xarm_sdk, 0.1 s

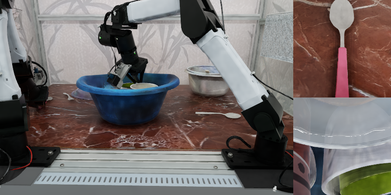R 328 27 121, 40 -19 -90, 60 79 9, 23. L 350 424 14, 66 10 -74, 15 -99 -1, 24. Camera -438 -30 303, 95 3 -31, 3 -100 0
right.set_servo_cartesian([328.3, 26.9, 120.7, 174.0, 25.5, 140.3])
right.set_gripper_position(211)
left.set_servo_cartesian([350.2, 423.9, 13.8, -179.5, -41.9, 8.1])
left.set_gripper_position(216)

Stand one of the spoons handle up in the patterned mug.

right.set_servo_cartesian([328.3, 27.0, 120.6, 174.0, 25.5, 140.3])
right.set_gripper_position(214)
left.set_servo_cartesian([350.2, 424.2, 13.7, -179.6, -41.8, 8.2])
left.set_gripper_position(5)
